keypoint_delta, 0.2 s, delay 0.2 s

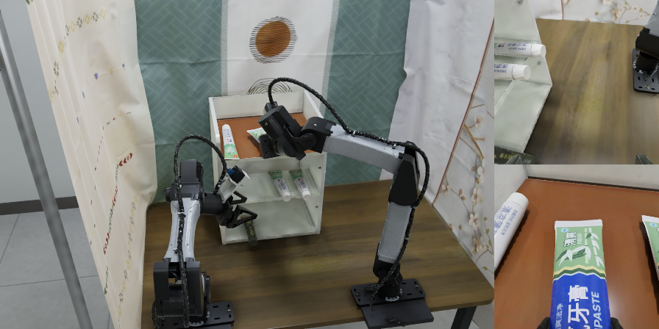R 56 702 1176, -28 46 84, 95 -1 32, 38. L -7 800 1004, 85 40 34, 36 3 -93, 70. Camera 1061, -1 55 83, 100 1 0

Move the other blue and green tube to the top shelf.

R488502509566488529496489499 L498503495498500509497505498
